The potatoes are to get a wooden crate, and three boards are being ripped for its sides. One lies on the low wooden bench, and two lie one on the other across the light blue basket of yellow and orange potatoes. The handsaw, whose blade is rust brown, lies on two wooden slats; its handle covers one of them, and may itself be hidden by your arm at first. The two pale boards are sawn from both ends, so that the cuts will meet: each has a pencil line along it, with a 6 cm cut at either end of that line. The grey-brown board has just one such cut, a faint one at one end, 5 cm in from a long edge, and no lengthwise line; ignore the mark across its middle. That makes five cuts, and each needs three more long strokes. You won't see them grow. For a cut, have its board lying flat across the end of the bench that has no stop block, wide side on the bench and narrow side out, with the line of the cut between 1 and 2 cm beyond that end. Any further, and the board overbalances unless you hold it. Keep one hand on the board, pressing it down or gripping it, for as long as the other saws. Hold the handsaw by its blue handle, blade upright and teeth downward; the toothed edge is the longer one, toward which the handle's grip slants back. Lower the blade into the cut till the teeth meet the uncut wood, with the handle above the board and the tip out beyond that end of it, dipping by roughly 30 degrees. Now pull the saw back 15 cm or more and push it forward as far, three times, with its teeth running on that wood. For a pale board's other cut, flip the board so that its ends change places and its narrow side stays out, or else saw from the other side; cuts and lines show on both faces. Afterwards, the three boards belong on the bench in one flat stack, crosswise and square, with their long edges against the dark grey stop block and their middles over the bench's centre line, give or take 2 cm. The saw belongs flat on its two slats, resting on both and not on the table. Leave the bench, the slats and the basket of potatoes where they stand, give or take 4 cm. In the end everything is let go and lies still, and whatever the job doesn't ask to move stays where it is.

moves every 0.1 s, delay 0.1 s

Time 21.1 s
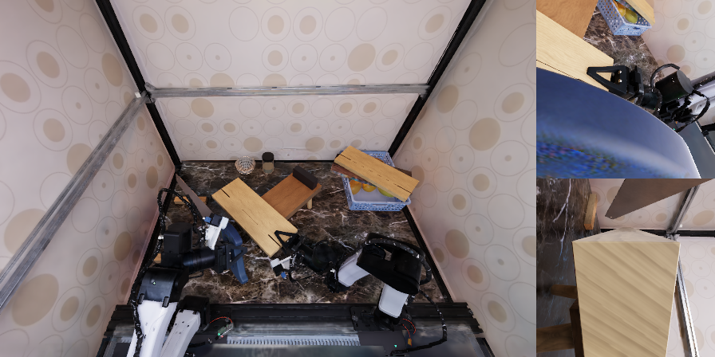C550 R504689342421500562499400500019 L481658315582542539557434451028

R500509500498500496490 L524393524530490484490
R500510499498500496490 L528388525530489482490
R500510500498500496490 L530388524529488480490
R500510500498500496490 L531390522527486479490
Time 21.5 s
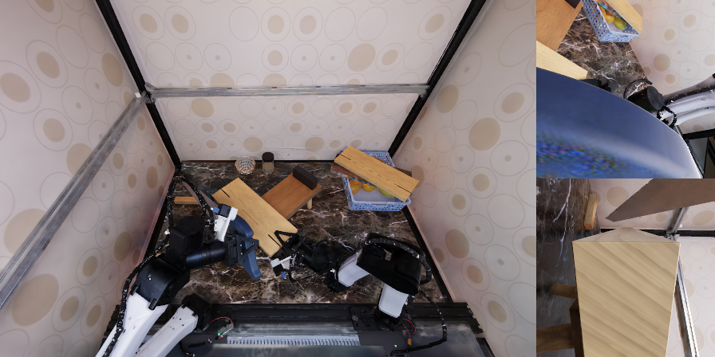C550 R504689342421500562499400500019 L492643315583539539555430453028

R500510500498500496490 L530390522525483477490
R500510500498500496490 L529390521523480475490
R500510500498500496490 L528391520521479473490
R500510500498500496490 L531392515518479473490
